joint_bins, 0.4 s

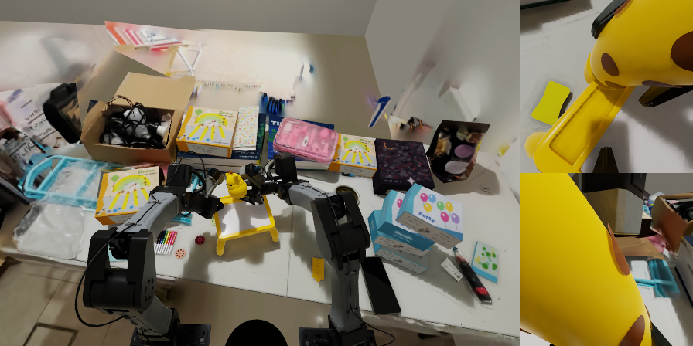R joints 19 124 80 8 -69 -37, 418 81 131, -3 98 -21, 100 4 6, 49. L joints -1 94 60 -29 36 20, 368 127 104, 35 -59 -73, -56 -76 34, 0. Camera -72 10 849, 62 -1 -79, 2 -100 3

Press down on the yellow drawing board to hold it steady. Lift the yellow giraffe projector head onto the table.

122 116 158 67 132 101 24 128 127 128 126 128 128 0
